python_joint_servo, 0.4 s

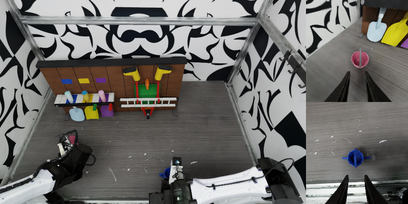R joints 93 66 39 -65 35 98, 88 -150 97, 56 0 -83, -6 -100 -4, 37. L joints -36 55 14 -13 -53 -48, 237 302 81, 74 45 -49, 51 -86 -1, 36. Camera -127 -58 870, 63 -2 -78, 0 -100 2
right.servo_j([1.626, 1.147, 0.677, -1.136, 0.610, 1.703])
right.gripper.move(0.037)
left.servo_j([-0.629, 0.955, 0.238, -0.218, -0.929, -0.835])
left.gripper.move(0.036)

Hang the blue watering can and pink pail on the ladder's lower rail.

right.servo_j([1.547, 1.107, 0.586, -0.977, 0.618, 1.589])
left.servo_j([-0.533, 1.066, 0.196, 0.051, -0.854, -0.692])
left.gripper.move(0.035)
